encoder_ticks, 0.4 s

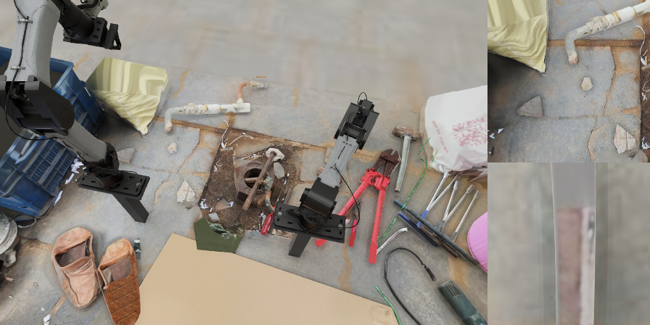R joints -17 184 137 -23 -1 -15, 545 -478 42, 31 -8 -95, -5 -100 6, 18. L joints 12 78 98 -83 5 12, 280 355 617, 46 1 -89, -1 -100 -2, 92. Camera -349 -194 1192, 50 11 -86, 22 -98 0
1850,4146,3603,1781,2032,1879,18,2186,2933,3165,1098,2106,2183,92

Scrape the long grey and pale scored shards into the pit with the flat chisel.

1908,4120,3503,1890,2133,1905,0,2186,2933,3165,1098,2106,2183,92
